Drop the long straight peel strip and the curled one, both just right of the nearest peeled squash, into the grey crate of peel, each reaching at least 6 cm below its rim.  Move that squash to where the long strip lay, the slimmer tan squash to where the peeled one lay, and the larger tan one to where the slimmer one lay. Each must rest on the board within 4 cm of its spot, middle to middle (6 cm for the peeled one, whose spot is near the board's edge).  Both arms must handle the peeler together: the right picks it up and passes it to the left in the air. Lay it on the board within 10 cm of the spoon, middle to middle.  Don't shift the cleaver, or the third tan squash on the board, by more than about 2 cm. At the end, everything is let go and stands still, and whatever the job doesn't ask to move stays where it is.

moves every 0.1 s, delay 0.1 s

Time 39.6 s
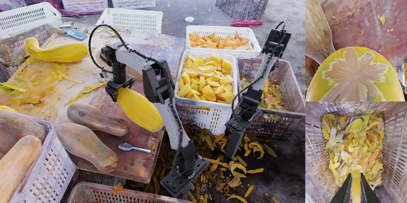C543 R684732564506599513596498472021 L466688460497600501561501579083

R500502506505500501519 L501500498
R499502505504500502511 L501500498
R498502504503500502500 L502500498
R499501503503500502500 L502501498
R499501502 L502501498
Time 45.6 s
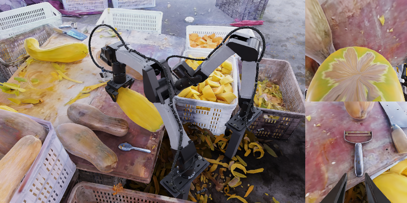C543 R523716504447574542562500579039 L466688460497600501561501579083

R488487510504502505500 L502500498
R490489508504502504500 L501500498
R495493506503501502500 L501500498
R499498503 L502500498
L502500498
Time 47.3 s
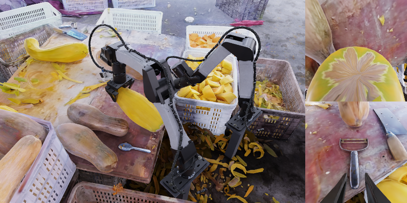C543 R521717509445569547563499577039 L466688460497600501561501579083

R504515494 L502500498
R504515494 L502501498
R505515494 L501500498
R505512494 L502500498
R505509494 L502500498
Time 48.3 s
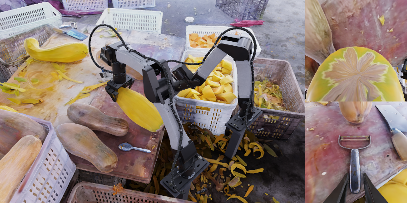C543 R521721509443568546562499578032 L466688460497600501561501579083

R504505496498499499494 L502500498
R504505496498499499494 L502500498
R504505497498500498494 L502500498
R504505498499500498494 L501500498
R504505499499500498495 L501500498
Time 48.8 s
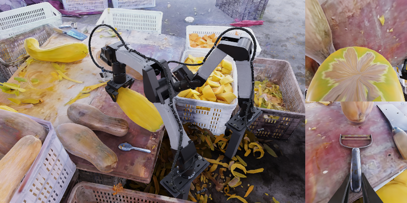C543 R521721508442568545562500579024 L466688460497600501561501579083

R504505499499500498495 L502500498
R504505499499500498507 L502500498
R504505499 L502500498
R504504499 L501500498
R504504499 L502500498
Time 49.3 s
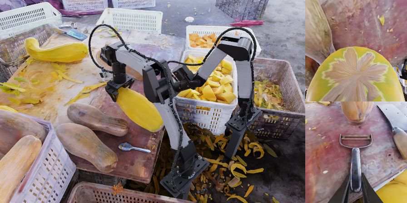C543 R521721508442568545562500579024 L466688460497600501561501579083

R504504498 L502500498
R504504498 L502500498
R504504498 L501500498
R504504498 L502500498
R503504498 L502500498
R503504498 L502500498
R503504499 L501500498
R503503499 L501500498
R502503499 L502500498
R502498499499500498490 L502500498
R502492499 L502500498
R502478500500500499490 L501500498
R500465501500499500490 L502500498
R495446502501494502490 L507500502499502499490
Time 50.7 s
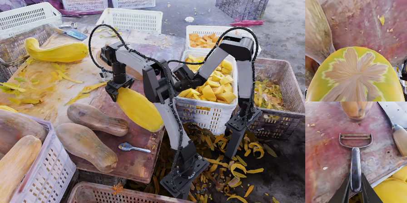C543 R523721507445571544561499579024 L466688460497600501561501579083

R488429505503489506490 L511500505499504499490
R481415511504481509490 L523500515499509500490
R474404517505475513490 L534500524500514500490
R473409530506471514490 L543500530500517500490
R475419537506468513490 L546500533501519500490
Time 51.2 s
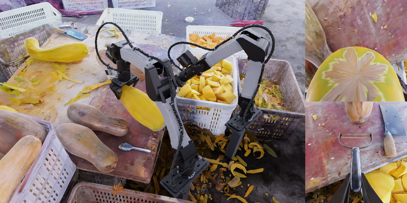C543 R528706509445578531550500587024 L472688465497600501568502574083

R479435548506466512490 L544500532501519501490
R480447555506464512490 L541500531501519501490
R481459547506467511490 L535500529501517501490
R482463536507470511490 L531501528501516501490
R481464517508478512490 L525507523500513501490
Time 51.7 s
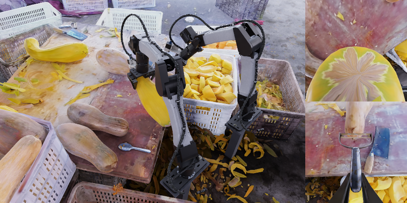C543 R528694531437577510523506597024 L491685479496600506584500554083

R479464507509484512490 L522515517497512500490
R479466504509489512490 L515521512495509500490
R479465508510493512490 L510521510496507500490
R477464512511495513490 L503519509497504500490
R477464514511496513490 L498517507498502501490
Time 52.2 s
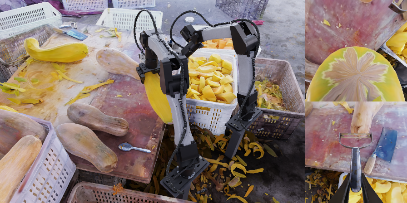C543 R529694530436577499510510599024 L501684484496600508590500543083

R479467514511497512490 L496517507
R483475511509498509490 L496517507
R489484507507498506490 L495517506
R494490504504499504490 L495517506
R497493504503500502490 L495516506
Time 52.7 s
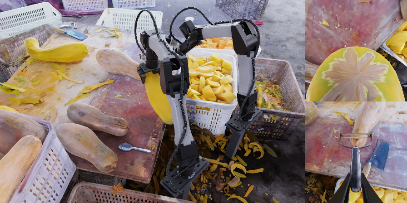C543 R524687533429571502506503600024 L501684484497600507591500542083

R499495503 L496513505
R500496502 L496507503
R501497501 L498501500
R501498501 L499498497
L501498495
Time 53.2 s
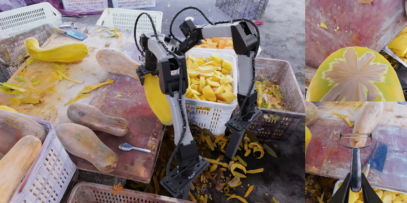C543 R523686534428570503505501600024 L500688487496600507591501542083

L501498495
L501498495
L501498495
L502498496
L501498496
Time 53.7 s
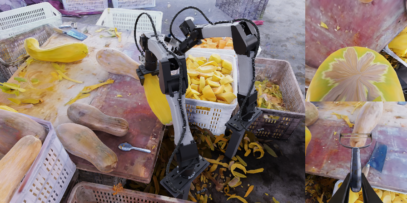C543 R523686534428569503505501600024 L499688486495600507591501542083

L501498497
L500498498
L501498499
L500497499
L500497499
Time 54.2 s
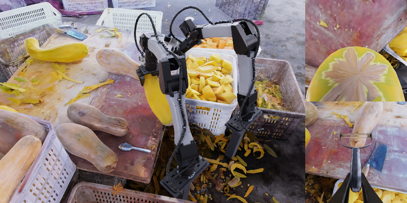C543 R523685534428570503506501600024 L500689485496600505591502542083

L500497500
L500497500
L500500500500500500490
L500503500499500499490
L499511501497500498490
L499518501495500498490
L499526502493500497490
L499534504492500496490
L497539508491500496490
L494540512492500496490
L491536517494500497490
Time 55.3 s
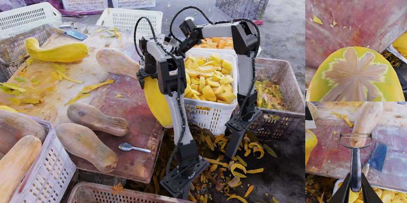C543 R523685534429570503506501600024 L500695486498600499591502541083

L489538519496500497490
L488544520497500497490
L486550522
L486556523499499499490
L485563526
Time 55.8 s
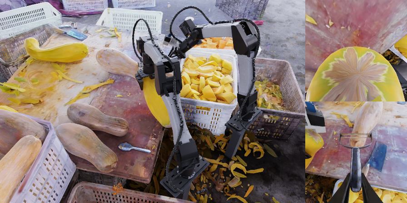C543 R523685534429570503506501600024 L499698488502600494591501541083

L486565526
L486565525499500501490
L488559521
L490553517
L491547514
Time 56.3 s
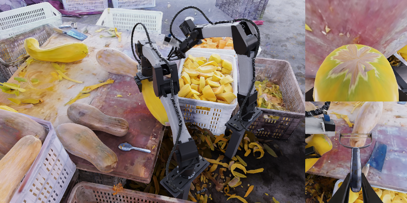C543 R523685534429570503506501600024 L497704491502600494591500541083

L492544512
L492544512
L492544512
L492542511
L493538509
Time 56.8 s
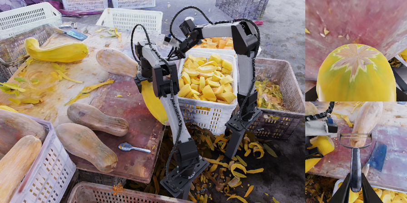C543 R523685534429570503506501600024 L496707493502600495591500541083

L494532506
L496525503
L498518499
L498517498
L498516499
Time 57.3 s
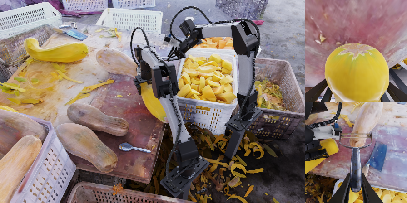C543 R523685534429570503506501600024 L496711495502600496591500541082

L498513499
L498509499499500500490
L499507498499500500514
L499507498498500500512
L499507498498500500511
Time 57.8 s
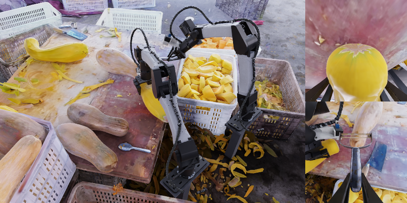C543 R523685534429570503506501600024 L495713495502600495591500541087

L498502503
L497498506503500502500
L497498506503500502500
L497491506505500502500
L497485506506500503500
L497468506509500504500
L497452506512500506500
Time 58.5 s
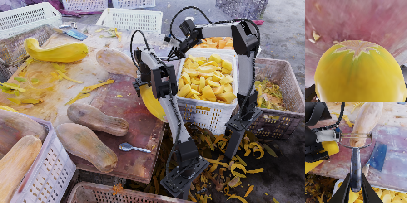C543 R523685534429570503506501600024 L496714493503600492591500541093

L498434505516500507500
L498418506519500509500
L497412506521499510500
L496418505521498509500
L488438491517493509500
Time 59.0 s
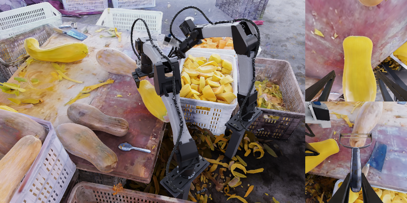C543 R523685534429570503506501600024 L495695493496600506591501541093

L478455479515488509500
L464470465513481509500
L452475460515476511500
L447477460517474513500
L447479461518473514500
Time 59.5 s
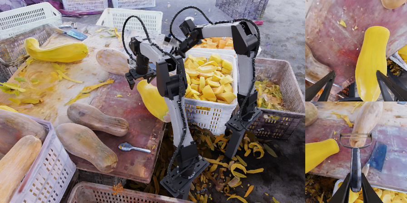C543 R523685534429570503506501600024 L485688476488599509583505556093

L447480464518474514500
L447481464518474515500
L446483463517474515500
L446485460516473515500
L446485460515474516500
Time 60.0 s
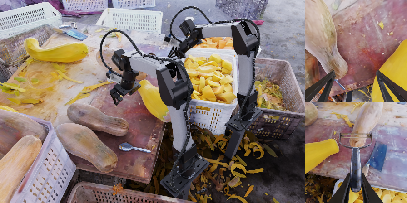C543 R523685534429570503506501600024 L467689454474596511559507581093

L445486459515474516500
L453484468514478515500
L460482477513482515500
L474479493511489513500
L484477502509494511500
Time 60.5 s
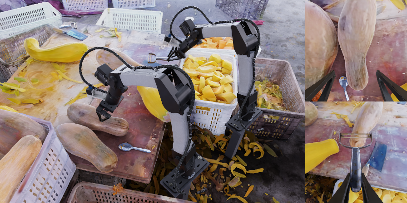C543 R523685534429570503506501600024 L451692436463592508532505595093

L489477507508497510500
L492477506507498509500
L493478506507498508500
L493478505507498508500
L494481505506498507500
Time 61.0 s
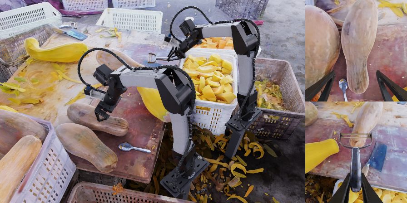C543 R523685534429570503506501600024 L449692436460591509530504595093

L496488503504499505500
L498497502
L500503501
L501503501
L501503501
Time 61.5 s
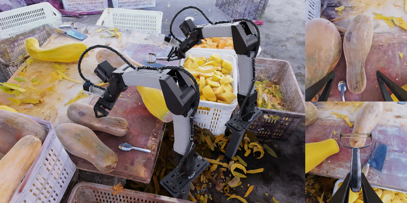C543 R523685534429570503506501600024 L447686437453587513528500596093

L501503500
L501503500
L500502500
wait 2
L499507500
L498513499
L498527499
L497538499
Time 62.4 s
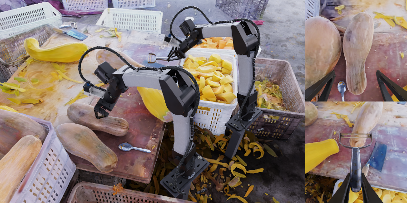C543 R523685534429570503506501600024 L447688437453587513528500596093

L496530500
L494529502
L493524503
L494525502
L495525501
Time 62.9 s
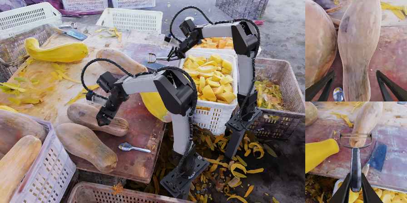C543 R523685534429570503506501600024 L448700436454588513528501596093

L495521501
L495518501
L495515501
L496515500
L497512500
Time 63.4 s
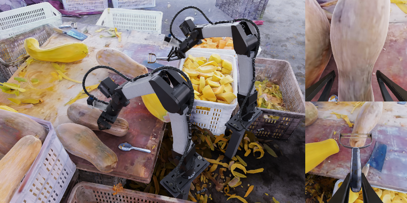C543 R523685534429570503506501600024 L447706437453587513528500596093

L498512499
L498513499
L499515499
L499513498
L499510498
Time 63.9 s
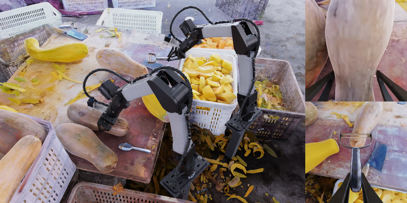C543 R523685534429570503506501600024 L447709437453587514528500596093

L498507499
L499506499
L499507498
L500506498
L500504499
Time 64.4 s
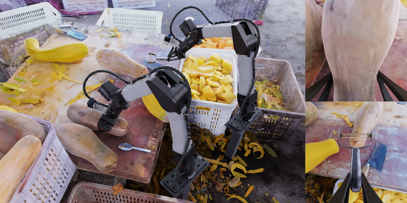C543 R523685534429570503506501600024 L447710437453587513528500596093

hold
hold
hold
L501500500500501499460
L501500500500501499460
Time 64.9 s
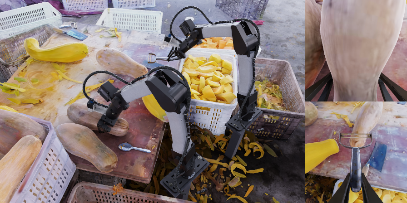C543 R523685534429570503506501600024 L447711437453587513528501596086

L500500499500500499460
L500500499500500499460
L500500499500500499460
L498497501500500500490
L495494502501500502490
L489484505502500504490
L482475509503500507490
L477463513504500509490
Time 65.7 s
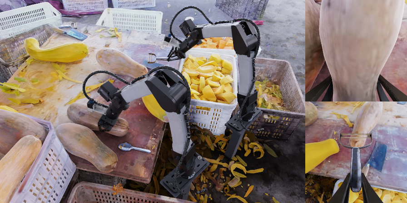C543 R523685534429570503506501600024 L447711437454588513528500596080

L473451517505499511490
L473438520505499512490
L473426523506499514490
L473423524508499515490
L472421524509499517490
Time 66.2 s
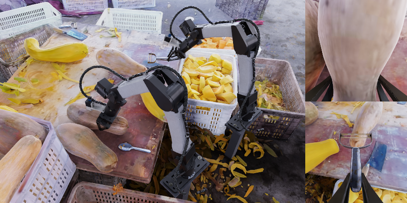C543 R523685534429570503506501600024 L447708437460591509528503596080

L472425524511499519490
L470429524512498521490
L470433524512498521490
L470434524512499521490
L470434524512499521490
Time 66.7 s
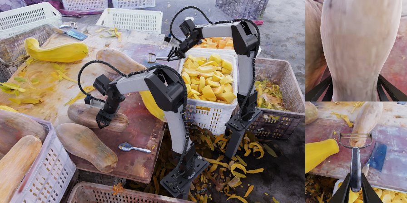C543 R523685534429570503506501600024 L447706437462592507529505596080

L469434524513499522490
L469436524513498522490
L467437523514498522490
L466439522514498522490
L465441521515497522490
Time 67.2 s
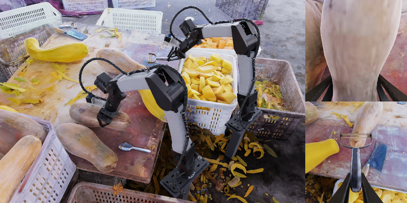C543 R523685534429570503506501600024 L449704438464593505530507595080

L465445519515497522490
L469452516513497520490
L472462514511497518490
L475474514510498514490
L478486514508499511490
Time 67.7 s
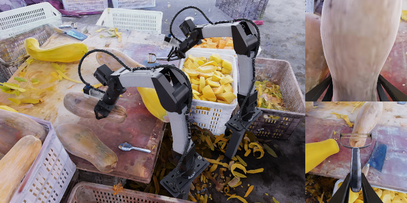C543 R523685534429570503506501600024 L445693440453588510528504596080

L483493513507500508490
L486495512506501506490
L486495511505501506490
L491496513505503506490
L495496515505506506490
L507497520505513506490
L518499524505520506490
L530499528505527505490
